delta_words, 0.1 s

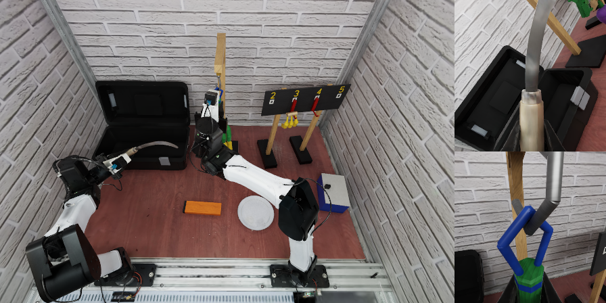R -25 485 581, 23 -10 97, 97 4 -23, 23. L -359 656 501, 55 12 83, 51 73 -45, 22. Camera 904, 1 79 62, 100 -1 0

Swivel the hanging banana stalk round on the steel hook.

R left 1 down 3 cw 1 tipright 1 close 4 L right 0 tipaway 0 close 22
